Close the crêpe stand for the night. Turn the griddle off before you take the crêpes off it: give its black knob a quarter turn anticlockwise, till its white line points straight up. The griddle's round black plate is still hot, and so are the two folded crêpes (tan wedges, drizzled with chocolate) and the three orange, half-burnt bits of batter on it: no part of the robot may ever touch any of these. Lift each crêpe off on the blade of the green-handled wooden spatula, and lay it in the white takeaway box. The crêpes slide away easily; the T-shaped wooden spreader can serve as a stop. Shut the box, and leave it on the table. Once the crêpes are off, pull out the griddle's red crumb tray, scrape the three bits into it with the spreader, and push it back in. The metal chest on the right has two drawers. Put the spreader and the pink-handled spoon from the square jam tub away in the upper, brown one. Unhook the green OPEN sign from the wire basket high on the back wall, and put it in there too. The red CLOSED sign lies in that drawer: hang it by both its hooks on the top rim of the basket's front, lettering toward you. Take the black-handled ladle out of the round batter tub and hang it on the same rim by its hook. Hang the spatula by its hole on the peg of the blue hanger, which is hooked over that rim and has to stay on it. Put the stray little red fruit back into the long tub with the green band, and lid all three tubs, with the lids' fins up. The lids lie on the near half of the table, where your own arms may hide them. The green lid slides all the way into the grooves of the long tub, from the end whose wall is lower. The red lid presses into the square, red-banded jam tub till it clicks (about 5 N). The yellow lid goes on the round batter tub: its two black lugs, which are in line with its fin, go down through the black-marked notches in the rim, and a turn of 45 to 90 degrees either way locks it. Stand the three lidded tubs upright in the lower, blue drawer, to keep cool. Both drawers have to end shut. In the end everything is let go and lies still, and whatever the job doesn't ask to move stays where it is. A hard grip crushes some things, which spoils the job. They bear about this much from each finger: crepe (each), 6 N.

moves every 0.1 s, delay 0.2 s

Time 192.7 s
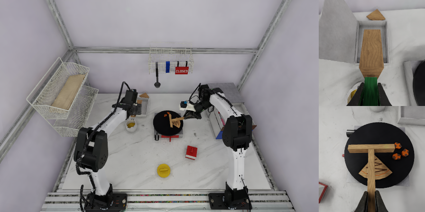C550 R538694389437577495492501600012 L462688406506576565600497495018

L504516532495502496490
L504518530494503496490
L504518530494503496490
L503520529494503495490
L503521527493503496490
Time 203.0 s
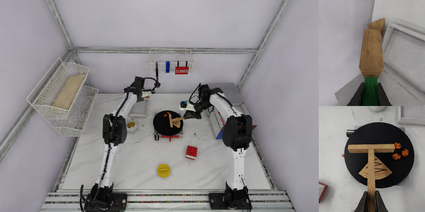C550 R538694389437577495492501600012 L460695441488573567516568429018

L485482508507509516490
L486483508506509515490
L485484508506509515490
L485486508506508515490
L485488508506508515490
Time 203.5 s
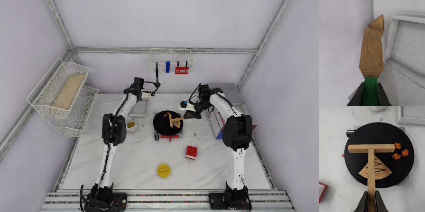C550 R538694389437577495492501600012 L458694445486568572494572431018

L486489507505508515490
L485492508505508515490
L485493507505505511490
L486493504503502507490
L488493501502500504490
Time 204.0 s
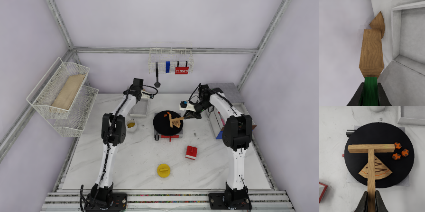C550 R538694389437577495492501600012 L457694448486562577475573437017

L490494499502499503490
L490493499502498502490
L490494499
L491493498
L492493498
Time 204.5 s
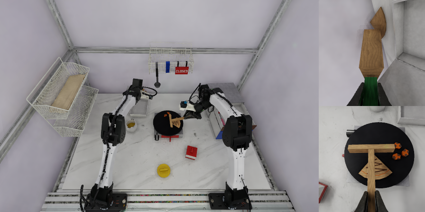C550 R538694389437577495492501600012 L456694449485560578472573438018

L494494497
L496494498
L500494498
L503494499
L504493501
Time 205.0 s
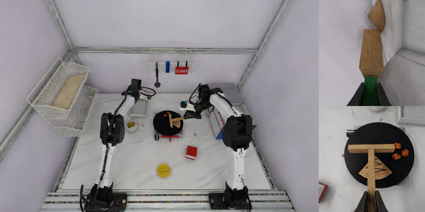C550 R538694389437577495492501600012 L453694448482561577472572437018

L505492501
L505493502
L505495502
L503496502
L502497502
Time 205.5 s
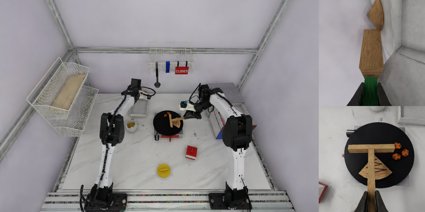C550 R538694389437577495492501600012 L453693448482561577472572437018

L502497502
L502497502
L502497502
L501496502
L501497502
L501497502
L501496502
L500497502
L500498501
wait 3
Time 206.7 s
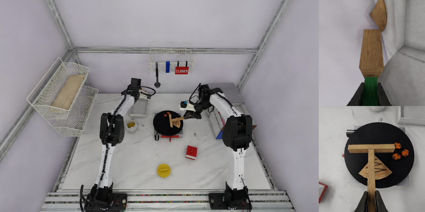C550 R538694389437577495492501600012 L453692448482560578472573438018

L499498498
L498495497500499500490
L498493496501497500490
L498491495501496499490
L497494495501496499490
L497498495501496500490
L498503496500496500490
L498507497500496501490
L499509497500496501490
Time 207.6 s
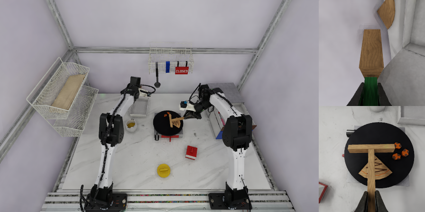C550 R538694389437577495492501600012 L453687448481557580477577440018

L499510498500496501490
L499511498499496501490
L498510498499496501490
L498511498500496501490
L498512499500496501490
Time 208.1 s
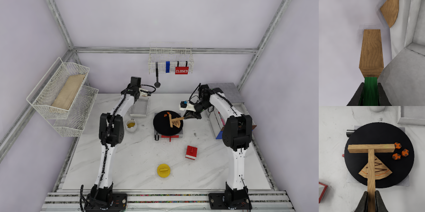C550 R538694389437577495492501600012 L452687448479556580479578441018

L499513499500496501490
L499514499499496501490
L500516499499496501490
L499518499499496501490
L500520500499496501490
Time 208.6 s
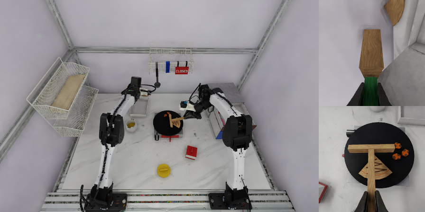C550 R538694389437577495492501600012 L452686449477553582482580443018

L499522500498496501490
L499525500497496501490
L499527500497496501490
L499529501498496501490
L500531503498496501490
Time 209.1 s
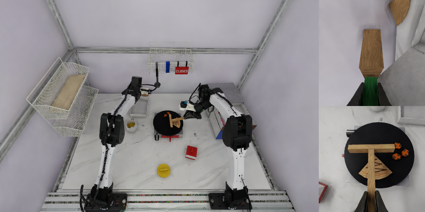C550 R538694389437577495492501600012 L452685449476551582484582444018

L500534504498496501490
L500536505498496501490
L499536505498496501490
L499535506498497501490
L499535506498497501490
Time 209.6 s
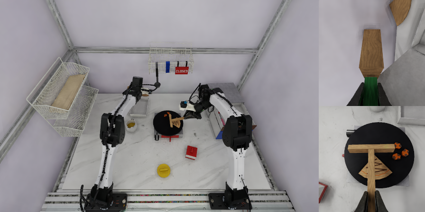C550 R538694389437577495492501600012 L453685449474551582485582445018

L499535506498498501490
L499535506497498501490
L499535506497499501490
L500533506
L499528505
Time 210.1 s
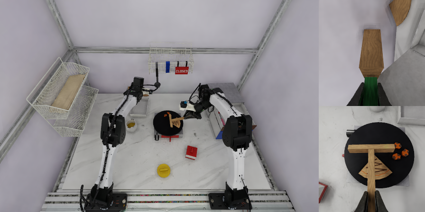C550 R538694389437577495492501600012 L454686449473551582485582444018

L499525505
L499522505
L498519504
L498516504
L498515504
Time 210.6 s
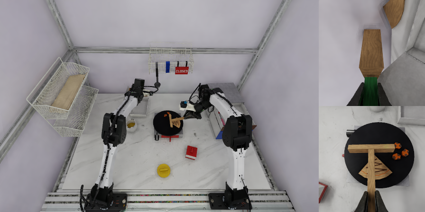C550 R538694389437577495492501600012 L454690449473552581485581443018

L499514504
L498513504
L498512504
L498511503
L498510503
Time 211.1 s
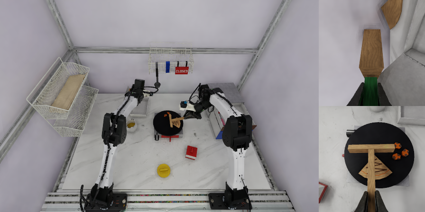C550 R538694389437577495492501600012 L454691449473552581485580443018

L498510503
L498510503
L499510503
L499510503
L498510503
L498510503
L498510503
L498510503
L498508501501499500490
L497505499
L497504498
L497501497502498500490
L497498496502498500490
L496495495502497500490
L496491495502497500490
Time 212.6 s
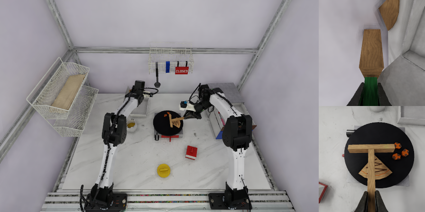C550 R538694389437577495492501600012 L454694449473552581485581443018

L496489495502497500490
L496489494503497500490
L496489494503497500490
L495488494503496500490
L496484495503496500490
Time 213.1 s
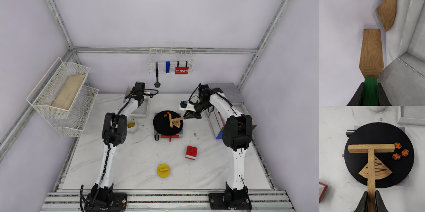C550 R538694389437577495492501600012 L454696449472551581487582444018

L496484494503496501490
L495484494503496501490
L495484494503496501490
L494484494503496501490
L494484494503496500490
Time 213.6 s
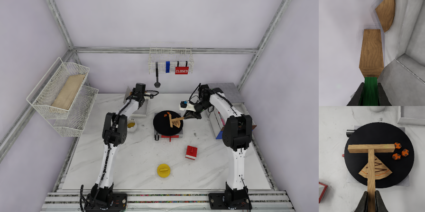C550 R538694389437577495492501600012 L454697449471550581488582445018

L494484494503496500490
L493483495503496500490
L493483494503496501490
L493484494503496501490
L493485495504496501490
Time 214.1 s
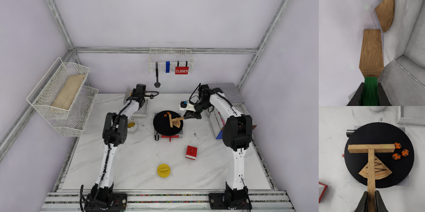C550 R538694389437577495492501600012 L454698448470550581489583445018

L493484495503497501490
L493484495503497501490
L494485495503497501490
L494486496503497501490
L494486496503497501490
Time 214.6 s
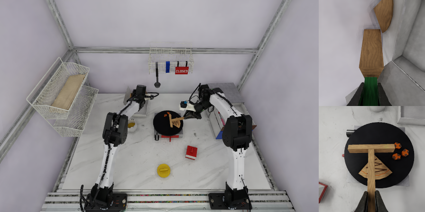C550 R538694389437577495492501600012 L454700448469549582490584446018

L494487496503497500490
L494488496503497500490
L494490496503497500490
L494488497502497500490
L494488497502497500490
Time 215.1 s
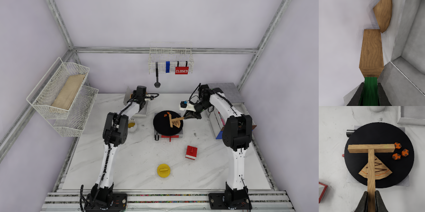C550 R538694389437577495492501600012 L454701448469547582490585448018

L493487497502498500490
L493487497502498500490
L493488497502498500490
L493487497
L493487497
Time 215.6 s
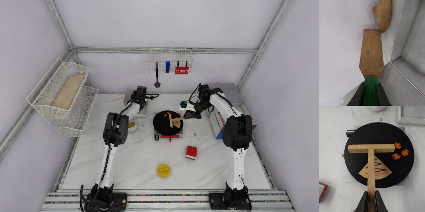C550 R538694389437577495492501600012 L454701448468547582490585448018

L493487497
L493487497
L493487497
L493487497
L493487497
L493487497
L496493498
L499498498
L501501497
L504503497
L505503495
L506502494500500500490
L504502493
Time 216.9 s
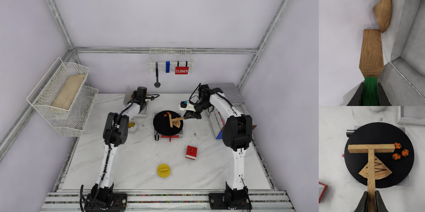C550 R538694389437577495492501600012 L455701448468546583491586449018

L505501491499502500490
L505500490498504500490
L506499488497505501490
L506497487495507501490
L507496485494508502490
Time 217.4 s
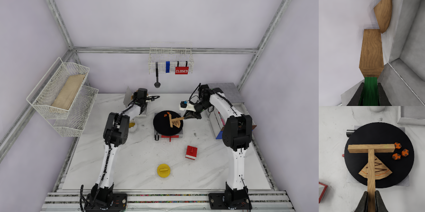C550 R538694389437577495492501600012 L455702447467542584491588453018

L507495484493509503490
L507496484493509503490
L506496484493509503490
L506496484493509504490
L506496484493509504490
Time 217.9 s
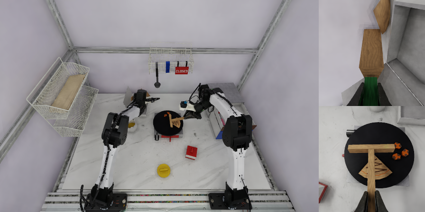C550 R538694389437577495492501600012 L457702445473543586490588453018

L507496483493509504490
L506497485493508504490
L504497487493506504490
L503498489494505503490
L502498489494504503490
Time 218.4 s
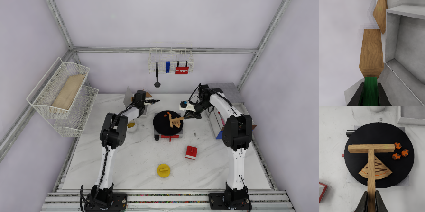C550 R538694389437577495492501600012 L458701443478544587486587453018

L501496490494504503490
L500495491494503503490
L498494493494502503490
L497493494495501503490
L497493495495501503490
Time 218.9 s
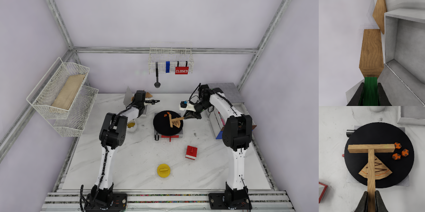C550 R538694389437577495492501600012 L459701442480545587485586452018

L497493495495501503490
L497493495495501503490
L497493495496501503490
L497493494496501503490
L497493494496501502490
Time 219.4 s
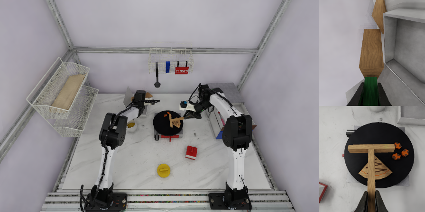C550 R538694389437577495492501600012 L459701442480545587484586451018

L497494495496500502490
L498496497
L499497499
L499498500
hold
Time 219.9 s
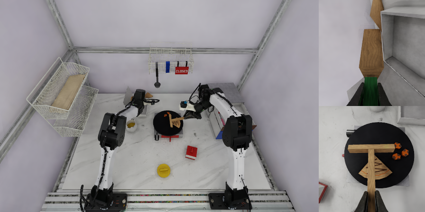C550 R538694389437577495492501600012 L458700441480549585482583448018

hold
hold
L500499503501501500490
L500499505501502500490
L501498507500503500490
L502499508500504500490
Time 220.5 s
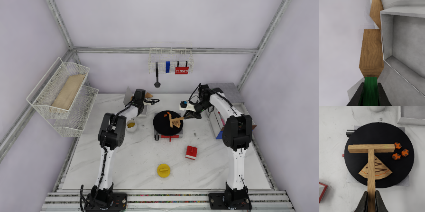C550 R538694389437577495492501600012 L458700441480549585481583448018

L503501509500505500490
L503507508499505500490
L504510508498506500490
L504512508498506500490
L505515508497506500490
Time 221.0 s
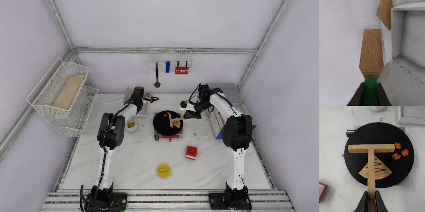C550 R538694389437577495492501600012 L458695443483547586479584450018

L505519508497505501490
L505522508496505501490
L505525508496505501490
L504530508495505501490
L503531508494505501490
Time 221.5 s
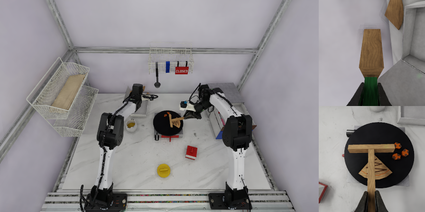C550 R538694389437577495492501600012 L459691446487546588476585452018

L503531507495505501490
L504532507495505501490
L504532505495504500490
L504532505496503500490
L504531504496502500490
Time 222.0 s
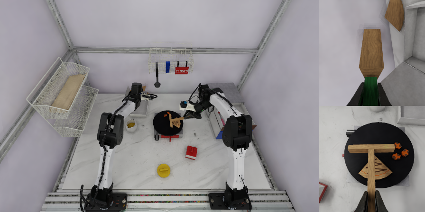C550 R538694389437577495492501600012 L459692448491547588474584452018

L503529503496502500490
L504528503496502500490
L504528502496503500490
L505527502496503499490
L506524500496504499490
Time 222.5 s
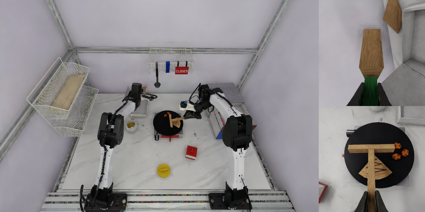C550 R538694389437577495492501600012 L459694448492549587473583451018

L506519500496504498490
L506517499496505498490
L506516499496505498490
L506514499496505499490
L506513498496505499490
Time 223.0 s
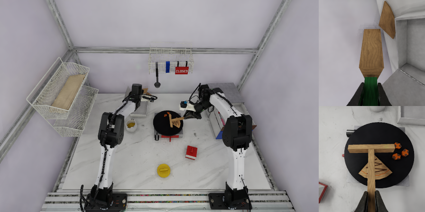C550 R538694389437577495492501600012 L461696448496551586472582450018

L507512498496505499490
L507510499497505498490
L508510498496505498490
L508510497496505498490
L508510497496505498490
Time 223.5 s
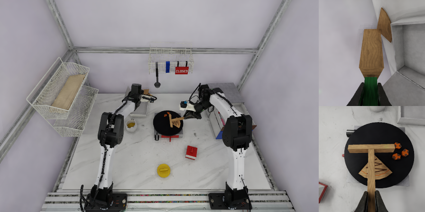C550 R538694389437577495492501600012 L462697447500553585471581449018

L508510497496505498490
L508510496496506498490
L509510496496506498490
L509510495495506498490
L510509494495506498490
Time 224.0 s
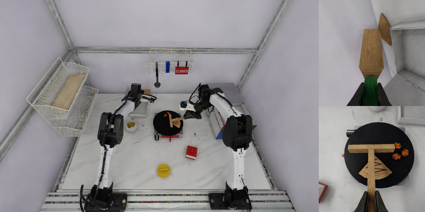C550 R538694389437577495492501600012 L463697447505554584471581449018

L511510494495507498490
L511510494495507498490
L510509494495507499490
L510509493495507499490
L510509493495506498490
